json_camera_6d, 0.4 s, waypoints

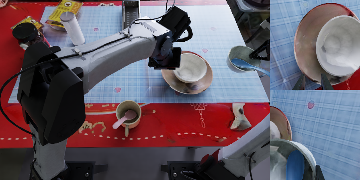R 437 -126 549, -35 7 93, 93 -10 36, 7. L 127 -94 564, 37 13 92, 92 8 -38, 26. Camera 578, -1 -44 -90
{"right": {"position": [0.437, -0.126, 0.549], "rotation": [-0.116, -0.993, 0.033, 0.928, -0.097, 0.359], "gripper": 0.007}, "left": {"position": [0.127, -0.094, 0.564], "rotation": [0.129, -0.987, 0.092, 0.919, 0.084, -0.385], "gripper": 0.026}}

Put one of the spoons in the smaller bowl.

{"right": {"position": [0.373, -0.138, 0.539], "rotation": [-0.113, -0.993, 0.037, 0.932, -0.093, 0.349], "gripper": 0.000}, "left": {"position": [0.079, -0.056, 0.515], "rotation": [0.254, -0.960, 0.116, 0.916, 0.200, -0.347], "gripper": 0.026}}
